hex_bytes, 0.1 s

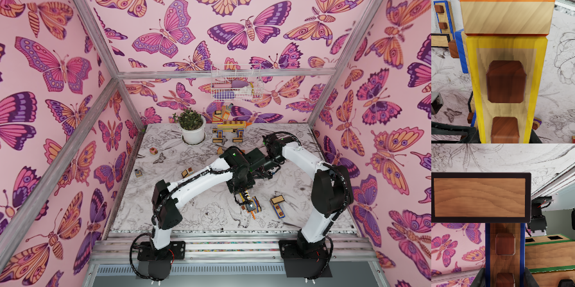R 131 741 394, -79 55 -27, 24 -12 -96, 31. L 99 716 318, 19 98 6, -94 19 -29, 31. Camera 908, -1 79 62, 100 2 0

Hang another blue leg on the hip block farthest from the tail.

7FE8057FD800800800FFF800800800800800800FFF
